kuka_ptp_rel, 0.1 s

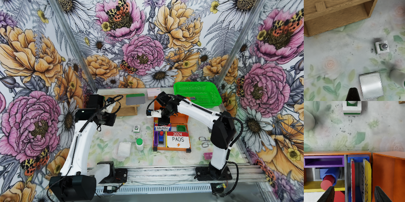R joints 42 108 93 -59 -10 -43, 288 3 150, 9 33 -94, 100 -8 6, 53. L joints 1 63 69 -68 8 15, 253 291 236, 46 -12 -88, -25 -97 0, 0. Camera -155 65 881, 65 -2 -76, -2 -100 0

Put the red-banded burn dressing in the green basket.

R: PTP_REL {A1 0.03, A2 0.33, A3 0.13, A4 0.09, A5 -0.05, A6 0.12}
R: GRIP(47.1)
